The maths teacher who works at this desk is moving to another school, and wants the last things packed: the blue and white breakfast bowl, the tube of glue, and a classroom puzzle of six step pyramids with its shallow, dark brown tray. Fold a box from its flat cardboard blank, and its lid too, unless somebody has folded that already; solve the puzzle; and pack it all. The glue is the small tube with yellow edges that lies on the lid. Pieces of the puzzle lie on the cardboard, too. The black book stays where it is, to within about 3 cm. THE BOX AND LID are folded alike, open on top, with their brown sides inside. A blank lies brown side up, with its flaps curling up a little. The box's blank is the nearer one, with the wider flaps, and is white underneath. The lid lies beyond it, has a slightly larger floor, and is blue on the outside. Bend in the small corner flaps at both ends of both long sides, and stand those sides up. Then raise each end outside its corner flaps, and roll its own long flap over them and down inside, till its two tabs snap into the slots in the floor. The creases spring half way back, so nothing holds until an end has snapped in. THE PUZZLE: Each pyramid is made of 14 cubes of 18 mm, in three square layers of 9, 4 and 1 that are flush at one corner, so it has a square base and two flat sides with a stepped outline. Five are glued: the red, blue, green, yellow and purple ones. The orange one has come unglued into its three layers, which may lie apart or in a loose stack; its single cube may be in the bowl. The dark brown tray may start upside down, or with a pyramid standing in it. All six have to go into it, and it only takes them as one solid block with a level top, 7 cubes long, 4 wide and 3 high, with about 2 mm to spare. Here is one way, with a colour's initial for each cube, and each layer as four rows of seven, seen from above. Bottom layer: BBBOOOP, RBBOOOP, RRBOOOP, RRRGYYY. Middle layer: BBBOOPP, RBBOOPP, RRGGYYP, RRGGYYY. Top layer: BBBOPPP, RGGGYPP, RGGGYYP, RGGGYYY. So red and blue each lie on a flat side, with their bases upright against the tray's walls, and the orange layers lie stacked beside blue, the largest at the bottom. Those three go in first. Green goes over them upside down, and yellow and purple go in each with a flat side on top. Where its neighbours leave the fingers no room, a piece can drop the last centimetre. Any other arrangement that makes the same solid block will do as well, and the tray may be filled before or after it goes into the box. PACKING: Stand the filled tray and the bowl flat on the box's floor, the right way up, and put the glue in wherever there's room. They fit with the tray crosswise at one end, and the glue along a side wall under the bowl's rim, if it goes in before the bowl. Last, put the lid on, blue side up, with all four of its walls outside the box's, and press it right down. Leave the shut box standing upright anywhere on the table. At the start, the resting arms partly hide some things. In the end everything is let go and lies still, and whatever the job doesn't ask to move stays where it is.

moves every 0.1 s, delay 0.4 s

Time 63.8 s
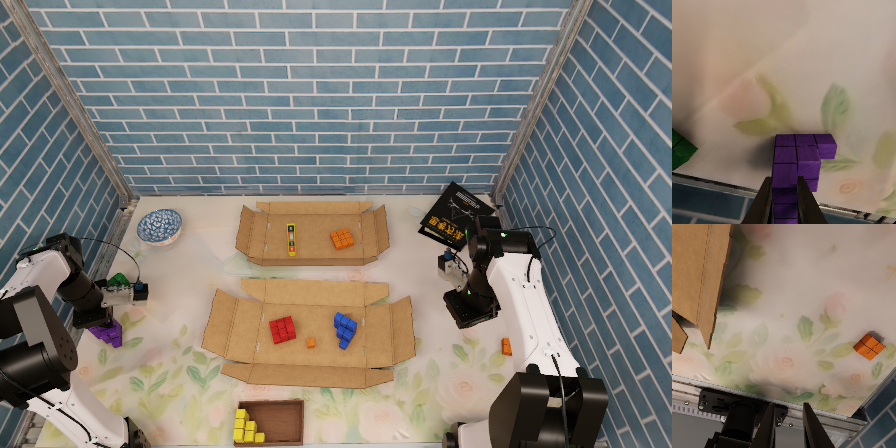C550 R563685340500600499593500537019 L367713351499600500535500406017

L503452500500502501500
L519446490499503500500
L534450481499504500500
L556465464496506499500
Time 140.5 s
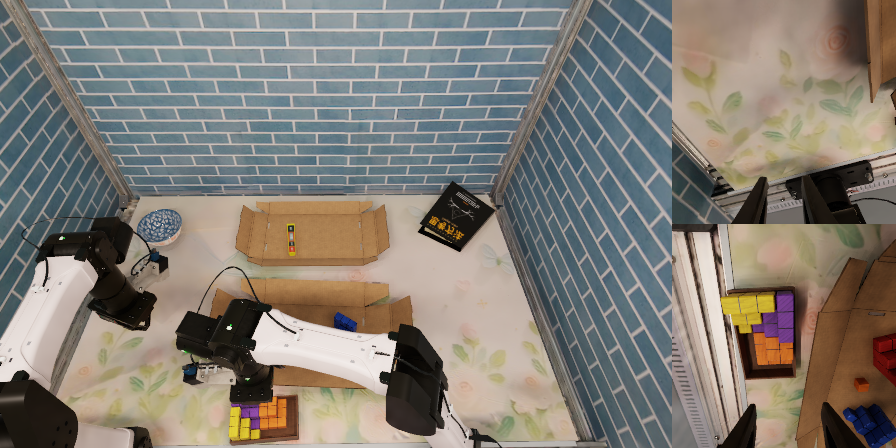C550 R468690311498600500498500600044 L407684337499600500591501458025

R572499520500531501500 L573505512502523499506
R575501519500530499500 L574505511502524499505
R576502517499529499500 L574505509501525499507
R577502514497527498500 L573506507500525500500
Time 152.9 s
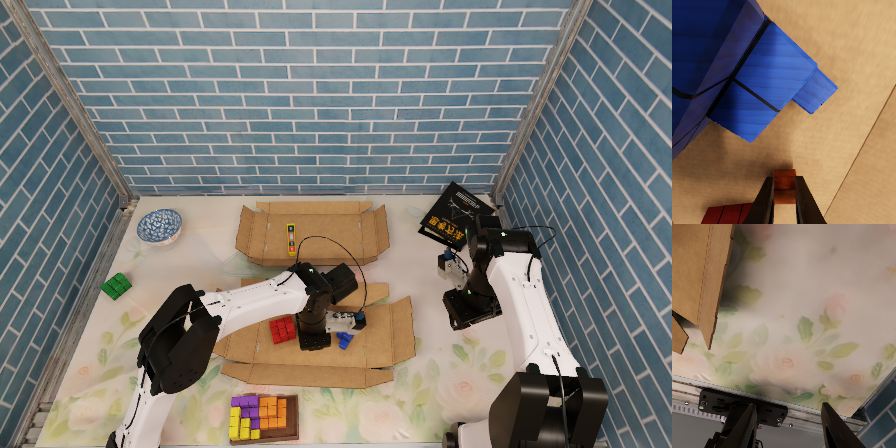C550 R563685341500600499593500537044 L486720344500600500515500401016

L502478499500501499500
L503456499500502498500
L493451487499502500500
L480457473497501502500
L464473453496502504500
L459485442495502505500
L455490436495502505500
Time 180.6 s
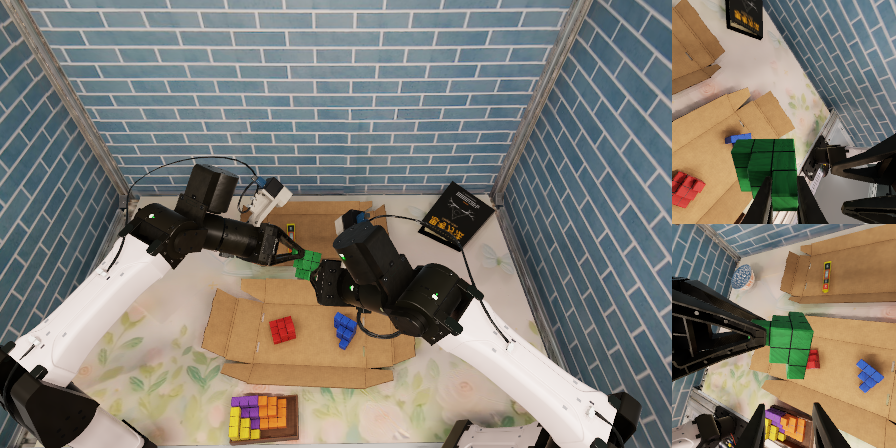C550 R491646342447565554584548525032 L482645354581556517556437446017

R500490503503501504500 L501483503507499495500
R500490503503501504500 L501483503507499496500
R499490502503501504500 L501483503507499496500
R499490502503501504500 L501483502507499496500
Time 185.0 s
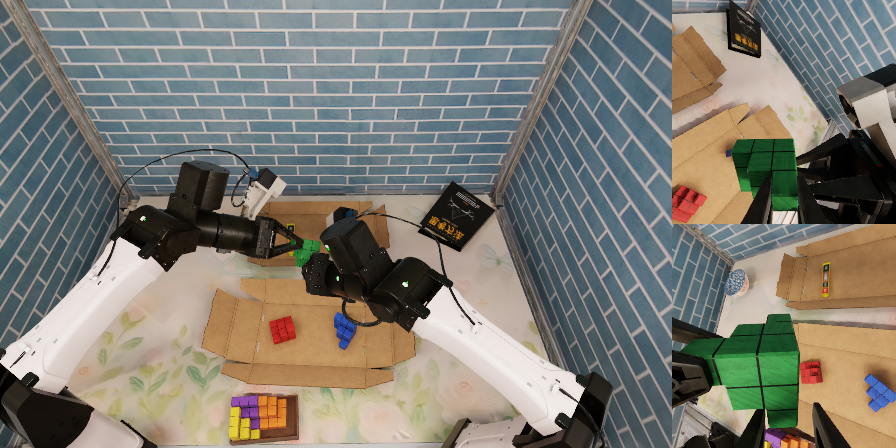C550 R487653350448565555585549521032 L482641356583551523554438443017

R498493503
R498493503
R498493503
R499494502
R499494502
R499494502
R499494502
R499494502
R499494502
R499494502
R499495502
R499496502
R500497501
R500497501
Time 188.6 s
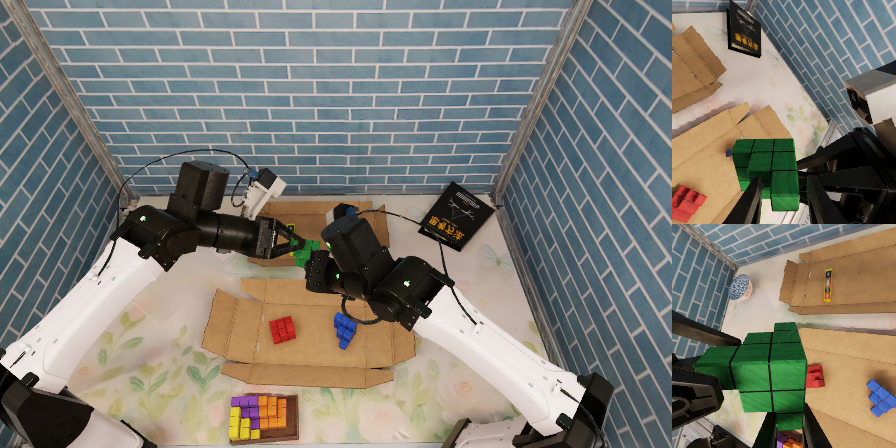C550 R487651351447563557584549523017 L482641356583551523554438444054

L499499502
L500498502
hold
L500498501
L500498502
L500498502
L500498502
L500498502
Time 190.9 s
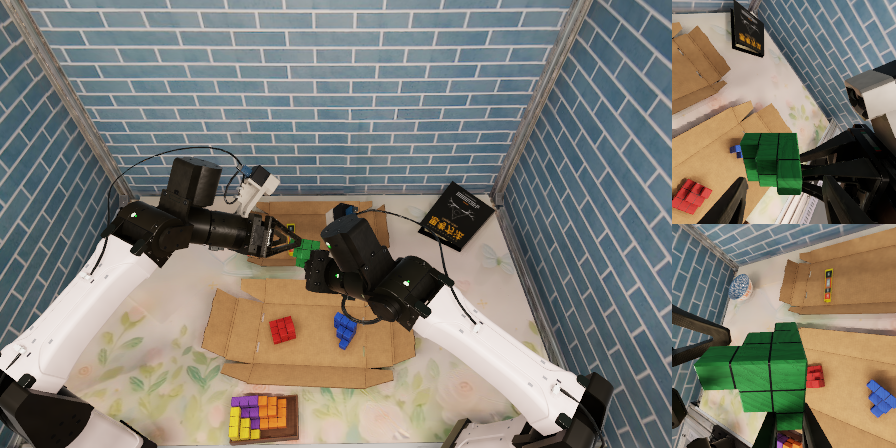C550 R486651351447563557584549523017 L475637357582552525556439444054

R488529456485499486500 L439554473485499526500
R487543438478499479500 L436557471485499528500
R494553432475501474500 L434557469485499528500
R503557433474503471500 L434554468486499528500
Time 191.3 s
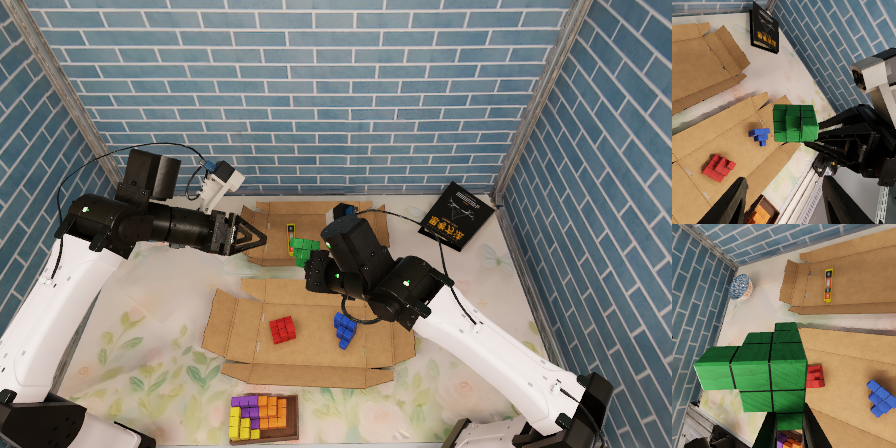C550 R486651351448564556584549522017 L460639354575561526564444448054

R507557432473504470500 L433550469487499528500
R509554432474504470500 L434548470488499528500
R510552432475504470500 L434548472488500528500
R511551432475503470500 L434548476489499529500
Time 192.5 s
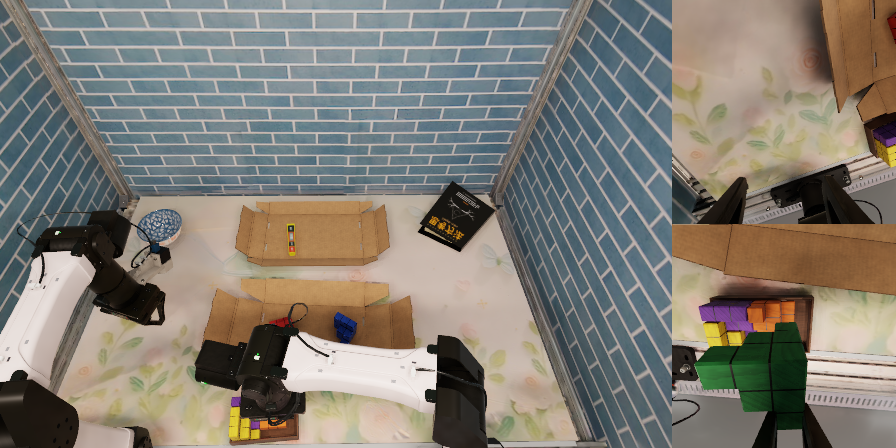C550 R474693299498600501600502509017 L402684337505600500595496469054

R517501501501500493500 L500500492
R516501499500499493500 L500500492
R516501499500499493500 L500500492
R516501499500499493500 L500500492
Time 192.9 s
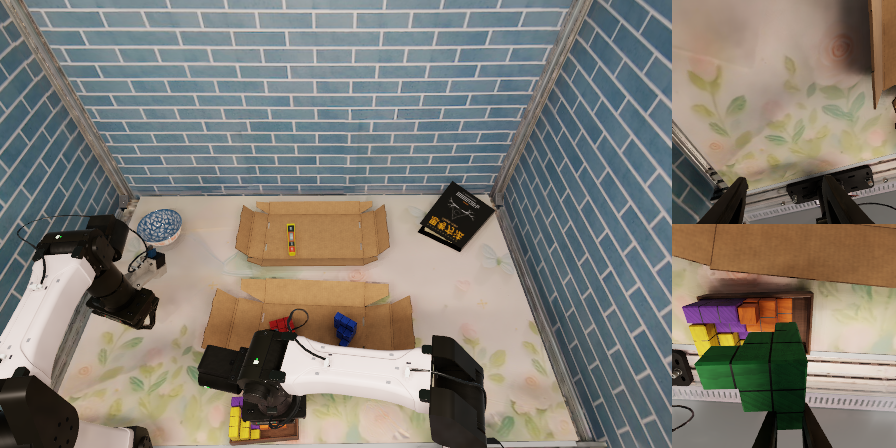C550 R473694299496600500600504508017 L400684338500600502595500468054

R516501499500499493500 L500500492
R517501499500499493500 L501501492
R515501500501499493500 L501501493
R515501500501499494500 L501501494
R514501500501499494500 L501502495
R514501500501499494500 L501502495
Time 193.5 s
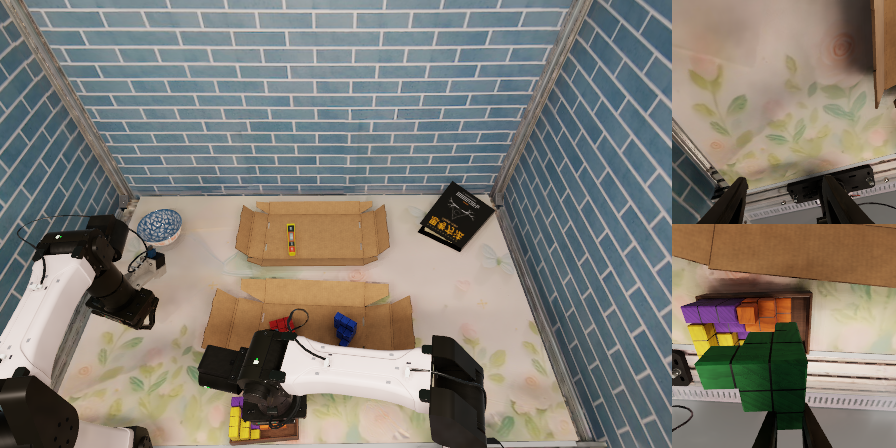C550 R474694299497600500600503508017 L400684338500600501595501468054

R514501500501499494500 L501502495
R514501500501499494500 L501502495
R514501500501499494500 L501502495
R514501500501499494500 L501501496
R512501500501499495500 L501501497
R509501500500499496500
R506501500
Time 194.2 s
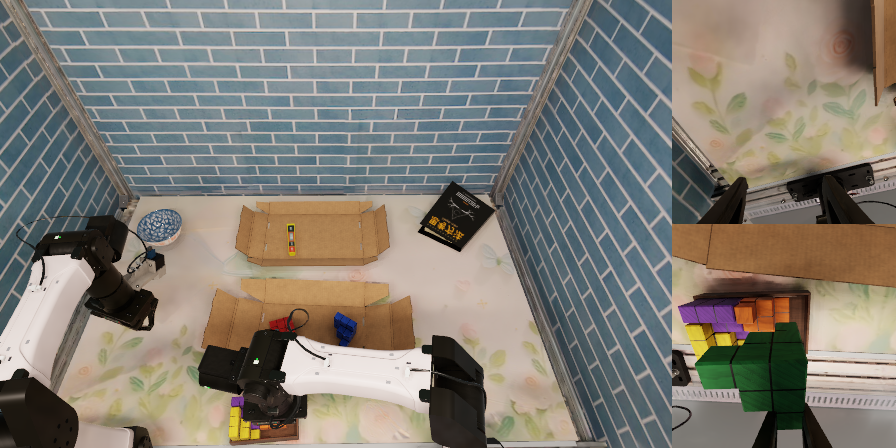C550 R474694299497600500600502508017 L400684337499600501595501468054

R505500499
R504500500
R503500500
R503500500
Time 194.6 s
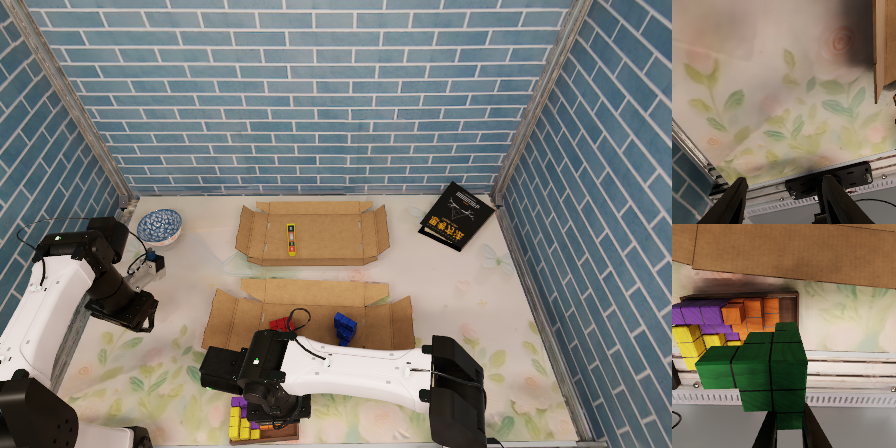C550 R477694299501600501600499508017 L400684337500600500595500469054

R502500500
R502500500
R502500500
R499508500500500500500
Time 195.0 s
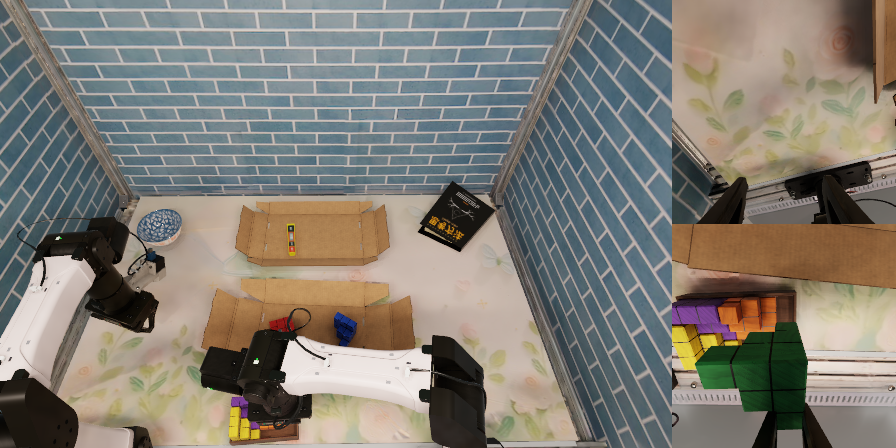C550 R477694299502600501600498508017 L400685336500600499595500469054

R496516501
R495522503
R496526504501501500500
R496527505
R496527504
R496525504
R496525503
R497519502
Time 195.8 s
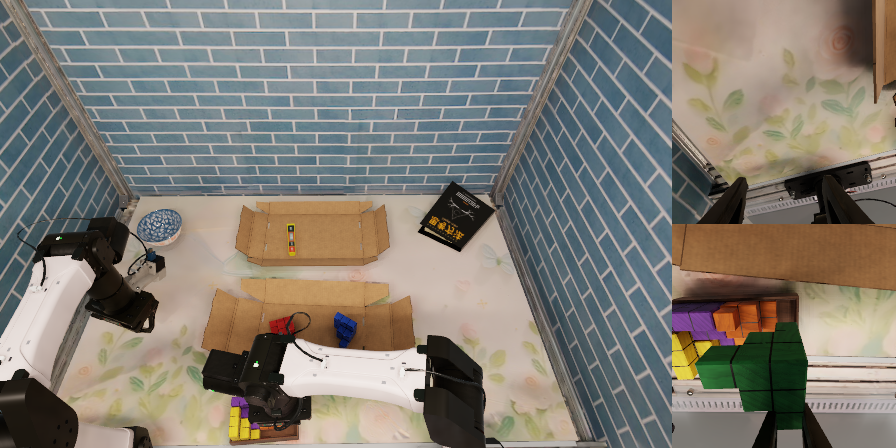C550 R477699299502600501600498508017 L400685336500600499595500469054

R497513502
R500507501
R503504500500499498500
R504505499
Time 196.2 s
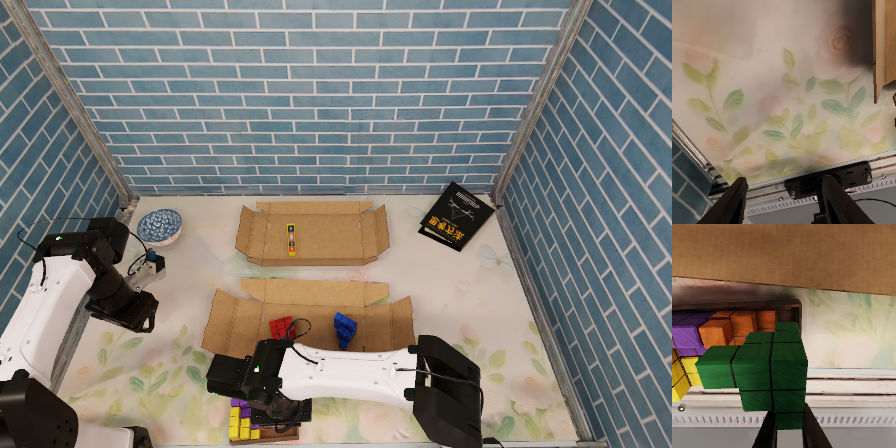C550 R476705300502600501600498507017 L400685336500600499595500469054

R504504499
R504504499
R504504499
R504504500
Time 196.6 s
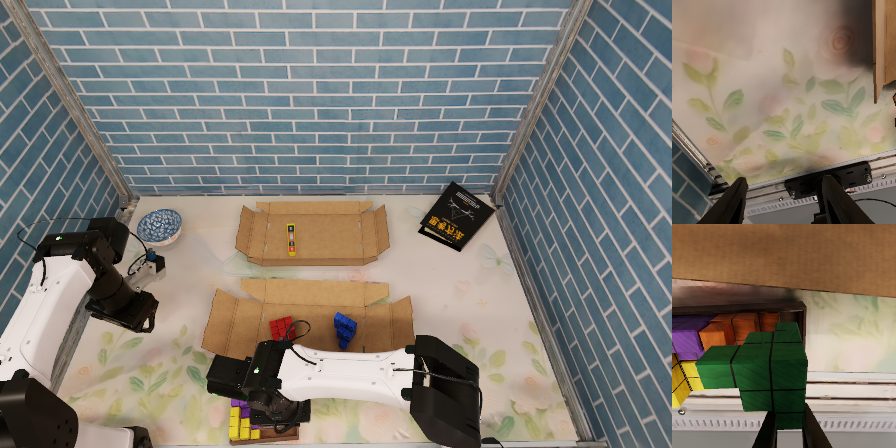C550 R476705300501600502600499507017 L400685336500600499595500469054

R504504500
R503504499
R503504499
R503504499
R503504499
R503504500
R503504500
R503504500
R503504499
R503504499
R503504499
R503504500
R503504500
R502504499
R502504499
R502504500
R502504500
R502504500
R502504499
R502503499
R502503500
R501502500
R501502500
R502505499
R502508499
R502511499
R499509499
R497509500
R497510500
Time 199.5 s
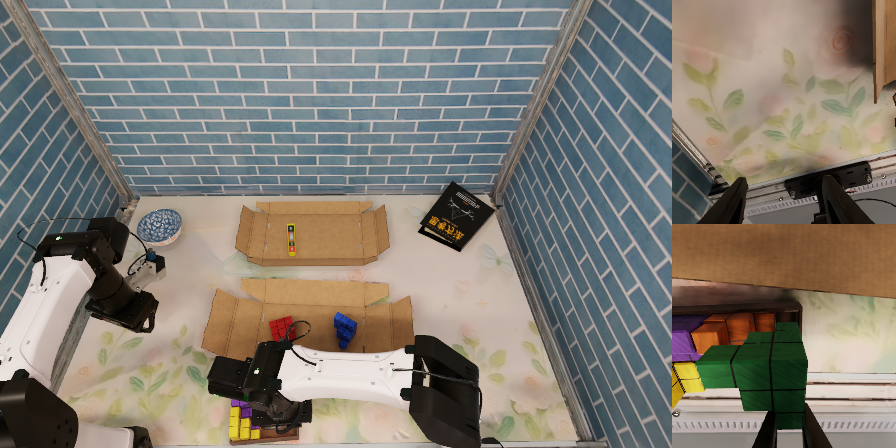C550 R477706300503600501600497508017 L400685336500600499595500469054

R497511501
R500500500500500500500
R500500500
hold
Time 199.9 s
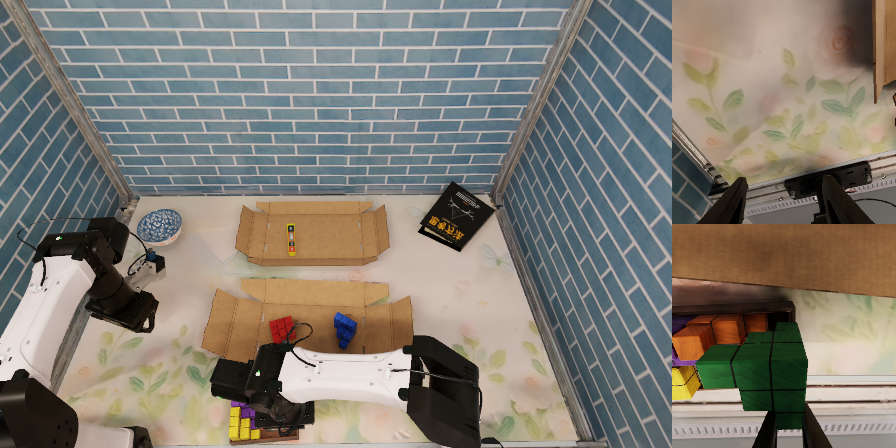C550 R478708300504600501600496508017 L400685336500600499595500469054

hold
R500496500500500501500
R501491499501499502500
R495492500
R489492502501499503500
R489492502501500503500
R490494502
R497499501
R500502500500500500500
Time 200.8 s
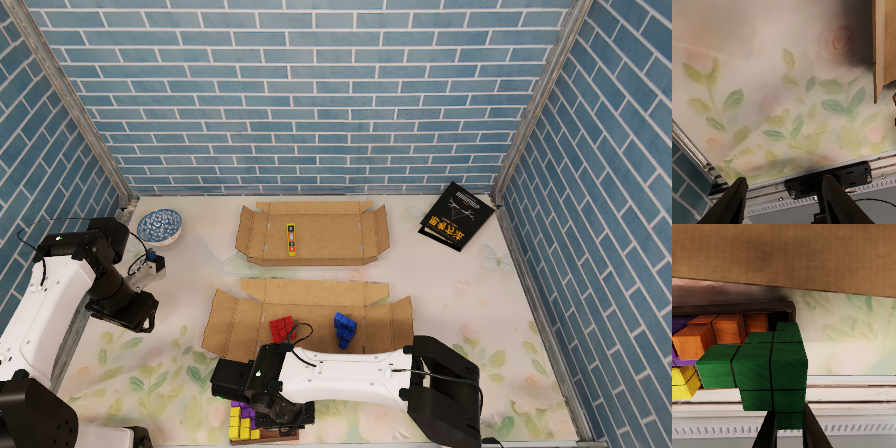C550 R478707300504600501600496508017 L400685336500600499595500469054

hold
hold
hold
hold
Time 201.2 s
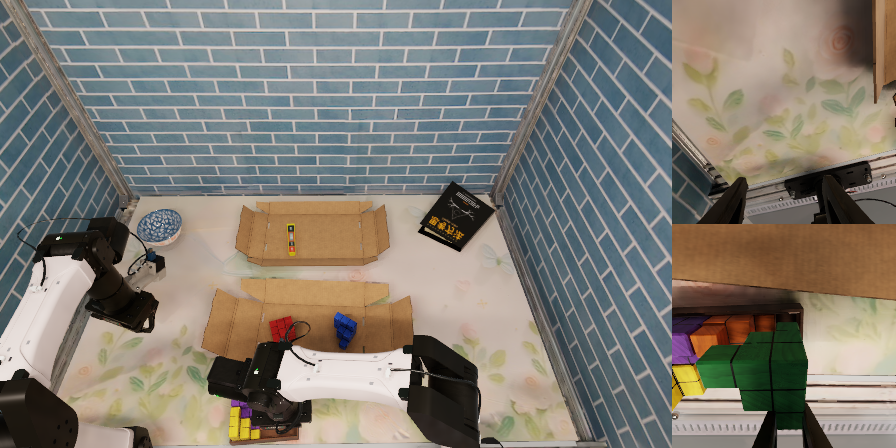C550 R477706300503600502600497508017 L400685336500600499595500469054

hold
hold
hold
hold
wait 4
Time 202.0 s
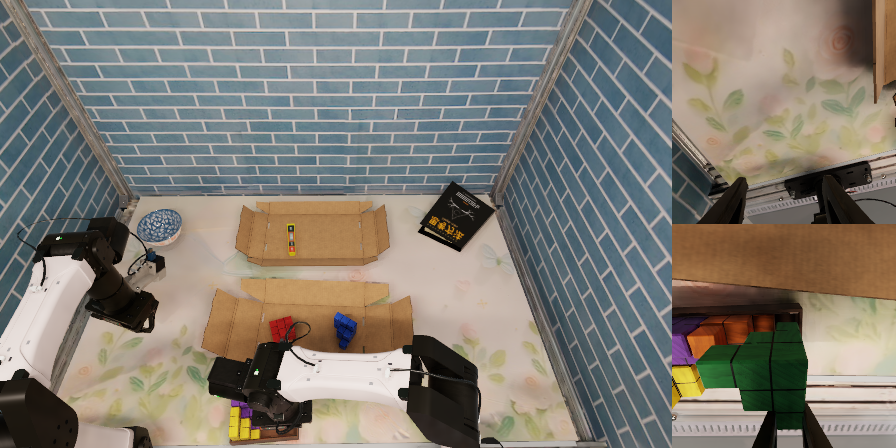C550 R477707300502600502600497508017 L400685336500600499595500469054

R501503500
R501506500
R501508499500500499500
R500506500
R499506500
R500507500
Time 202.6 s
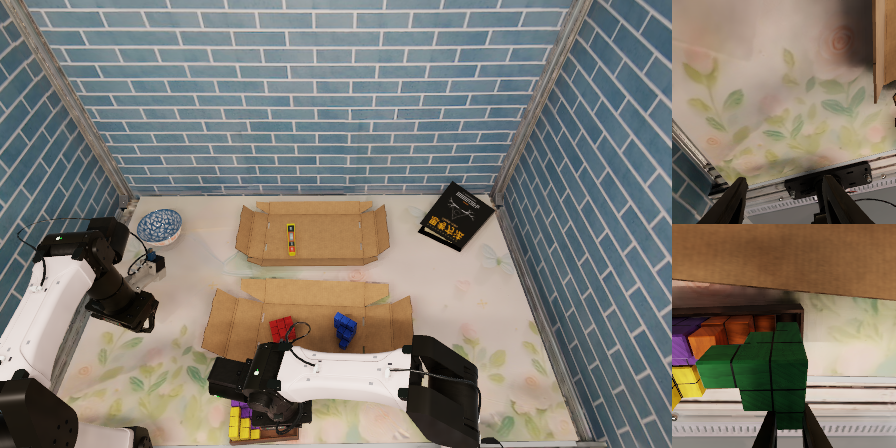C550 R477708300503600502600497508017 L400685336500600499595500469054

R500506499
R500506499
R500507500
R500506500
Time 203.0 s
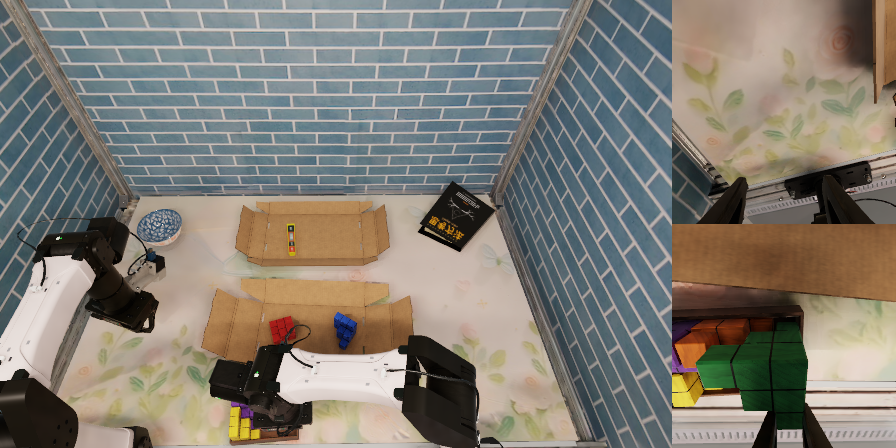C550 R477710300503600502600497508017 L400685336500600499595500469054

R500504500
hold
R499498500
R498497501
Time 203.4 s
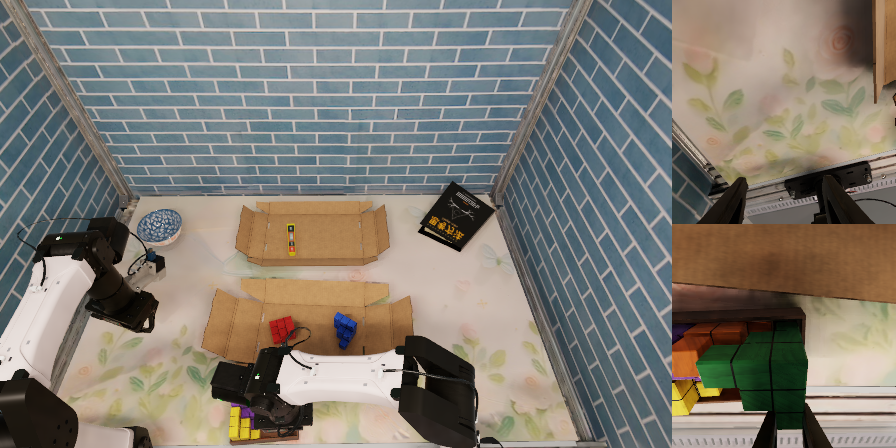C550 R477712300503600502600497508017 L400685336500600499595500469054

R498497501
R498497501
R498496501
R499496500
R498496500
R498496500
R499496501
R499496501
R499496501
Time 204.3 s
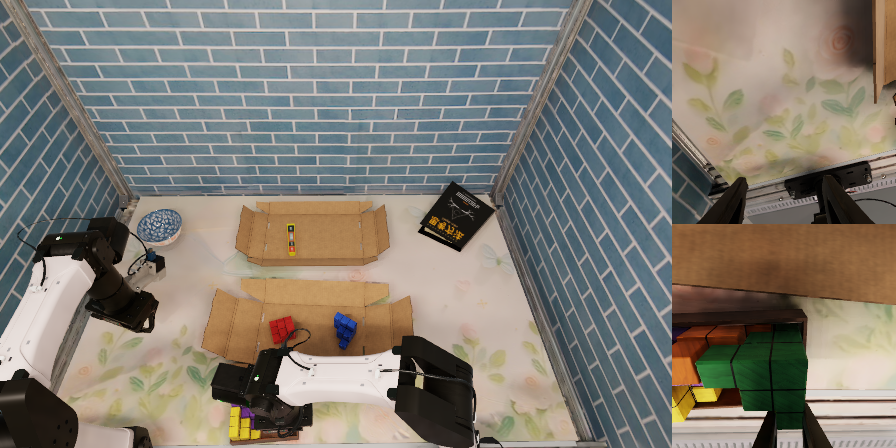C550 R477712300503600502600496508017 L400685336500600499595500469054

R498496500
R498496500
R498496500
R499496501
R499497501
R499497500
R499497500
R499497500
R499498501
R499498501
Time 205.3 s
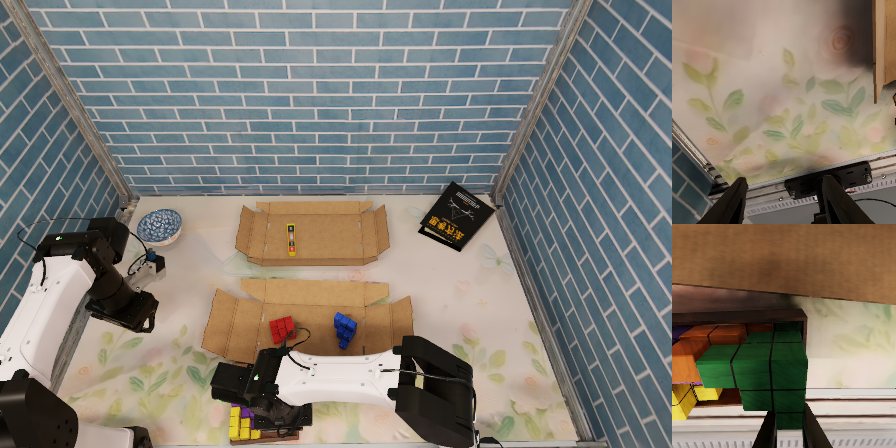C550 R477712300504600502600496508017 L400685336500600499595500469054

R499497500
R498497500
R499498500
R499498501
R499498501
R499498500
R499501504
R500503508
R500503509
R500503509
R500502506
R500502503
R500502502
R500502502
R500503502
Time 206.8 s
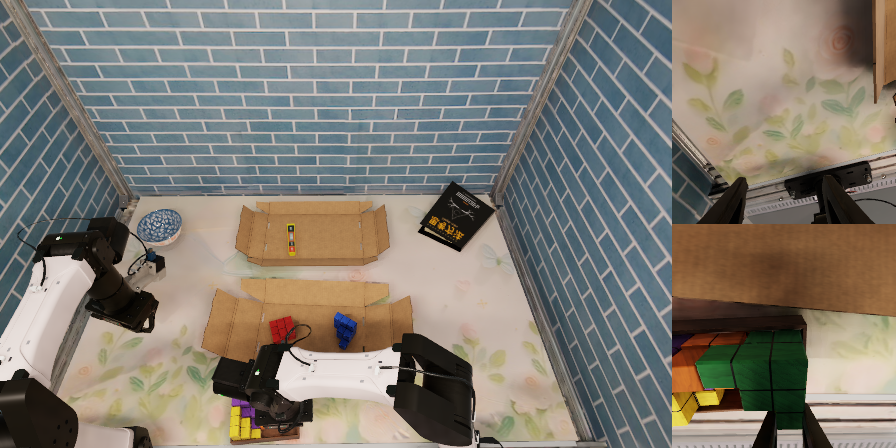C550 R477712302503600502600496509017 L400685336500600499595500469054

R500505502
R500505502
R501505501
R500502499
R500499497
R500499497
R500500498
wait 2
R501500499500501501514 L525502508501495500500
R501500499500501501509 L550504515501488501500
R500500499500501501505 L568505519501482500506
L570505522501475500506
L568503524503470500505
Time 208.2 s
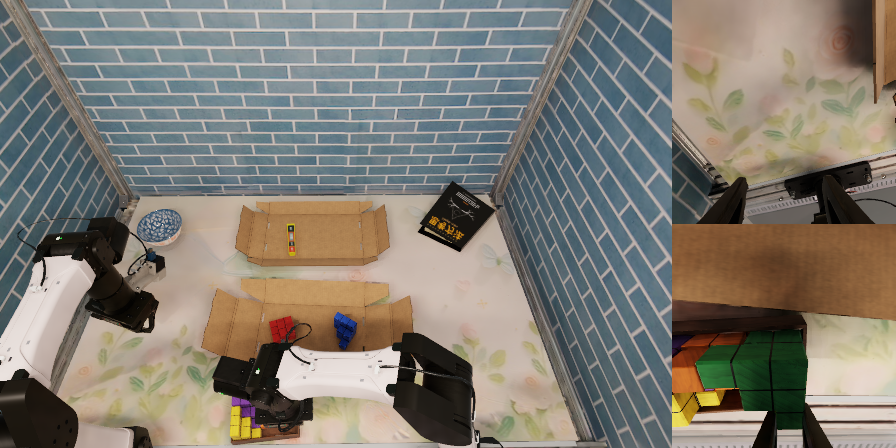C550 R477712302503600502600497509020 L401685337499600499595500469054

L570502523503469500500
R500479501 L570502521503468500500
R499458503501501502500 L570503520502468500500
R505445506 L568504517501468500506
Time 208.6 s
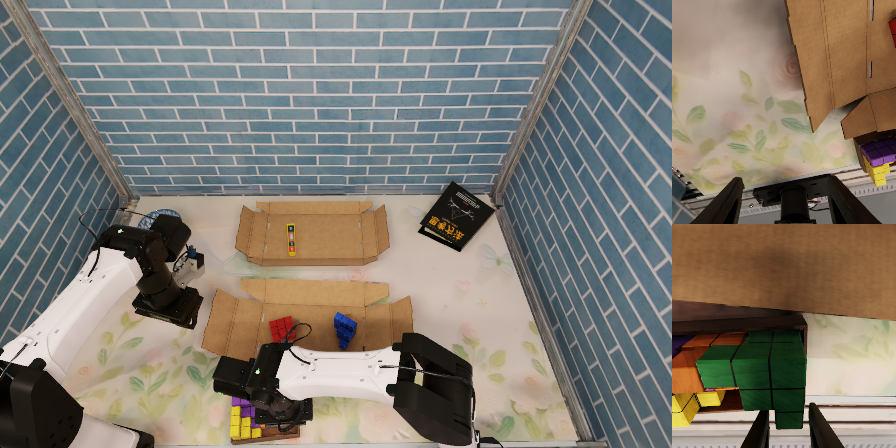C550 R477713302503600502600497509027 L425687341499600498598501478061

R513440507501499503500 L567505515500469501506
R542457511499497499500 L561509512499471501505
R564475516498495495500 L556513511498473502500
R579486521497492495500 L534529506498479502500
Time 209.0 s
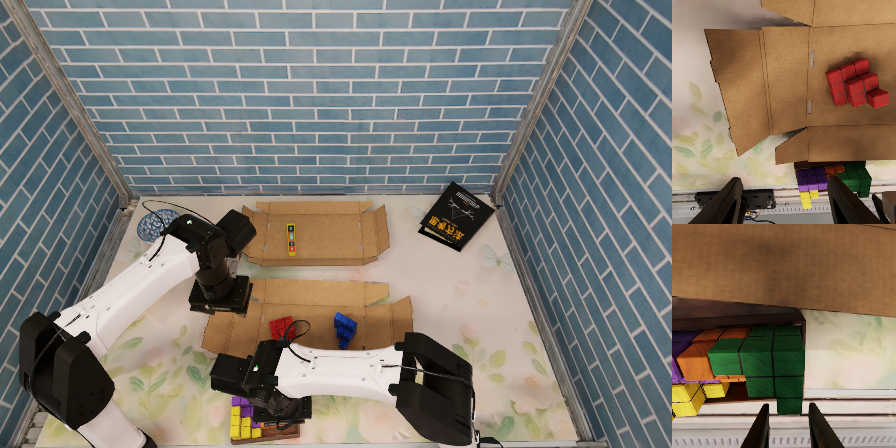C550 R475706303501600502600498509027 L449687346499600500600501501064

R582489522497489496500 L517542503498485502500
R577488523497487499500 L503535500498490502500
R573487522498485501500 L503521505500494500500
R572488521497484501500 L505508508502496499500
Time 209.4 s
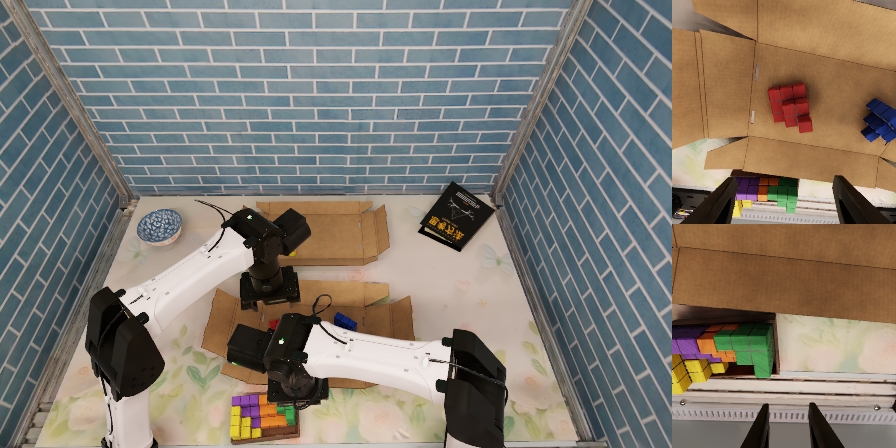C550 R490696309502600502600498508027 L469691350500600500598500522069

R572489520497483501500 L503506506501497500500
R570488522497482502500 L501506504
R568487522498481502500 L500506504
R567487524498479503500 L500506504
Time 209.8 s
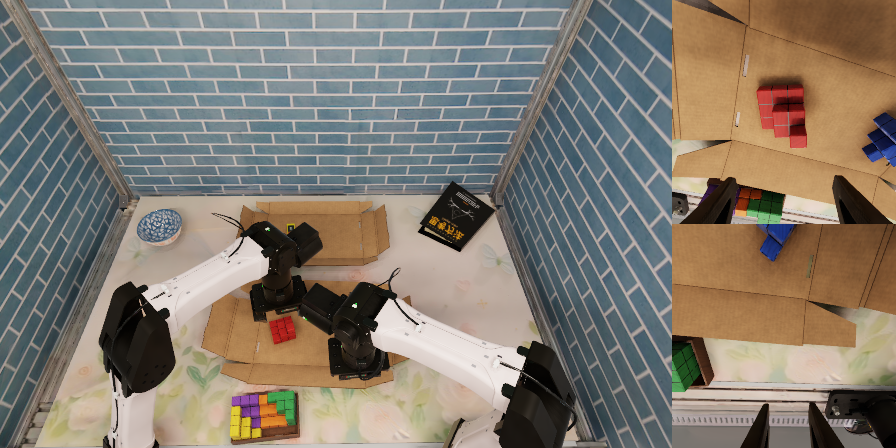C550 R515692320502600502599497512027 L470698349498600498596502528069

R565486526498478503500 L500506503
R564485529499478504500 L500506503
R563486530499477504500 L499506504
R539491519499480504500 L499506504
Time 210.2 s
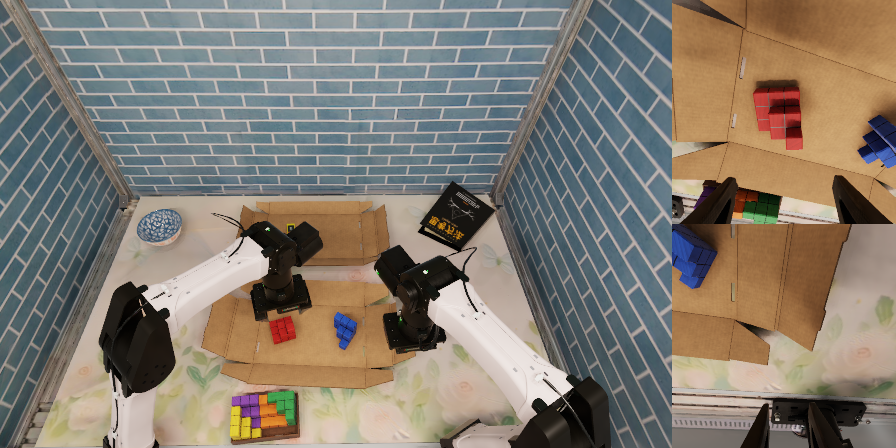C550 R541689331503600500599497516027 L470698350499600498596502529069

R514494508500483504500 L500506503
R494497500501485504500 L499500505500498499500
R491498498501490503500 L498495507501498498500
R491498498501494503500 L499495507
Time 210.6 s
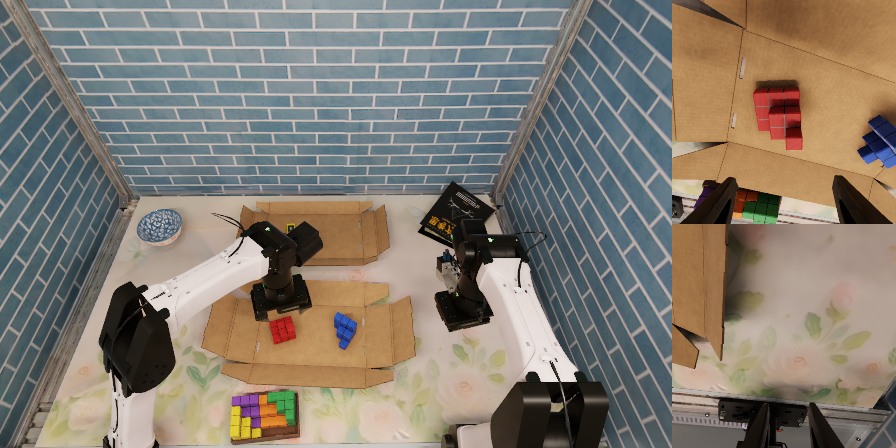C550 R562686340503600499597498523027 L470698350499600498596502529069

R491498498501496503500 L499495507
R492498498501497503500 L499495506
R493498498501497503500 L500495506
R493498498501497503500 L500495506
